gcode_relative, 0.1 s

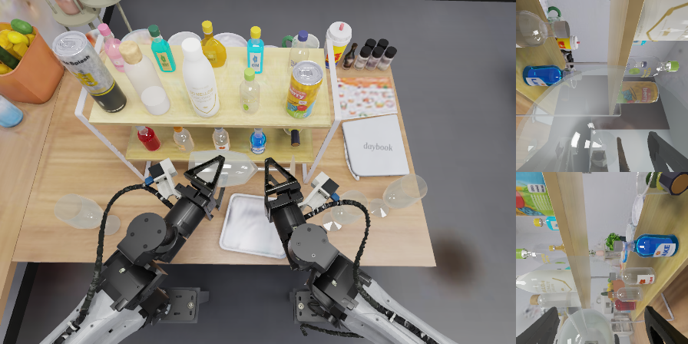R 262 -47 301, 94 34 -5, -4 -4 -100, 77. L 258 50 317, 84 -53 -3, 2 -1 100, 76. Camera 46 -16 828, 38 -1 -93, 1 -100 2

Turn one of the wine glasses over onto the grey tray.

T1 G91 G1 X0.4 Y1.0 Z0.1 A-0.1 B0.1 C0.0 S56.0
T2 G91 G1 X0.0 Y0.0 Z-0.4 A0.0 B0.0 C0.0 S69.2
